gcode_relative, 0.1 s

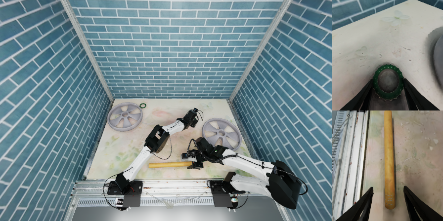R 129 -77 65, -2 58 -82, 100 4 0, 60. L 491 -165 20, 62 -45 -64, -58 -81 0, 60. Camera -109 75 879, 63 -2 -77, -1 -100 1

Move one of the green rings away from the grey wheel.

T1 G91 G1 X0.0 Y0.0 Z0.0 A0.0 B0.0 C0.0 S60.1
T2 G91 G1 X-0.3 Y-0.4 Z0.0 A-0.1 B0.1 C-0.1 S89.2
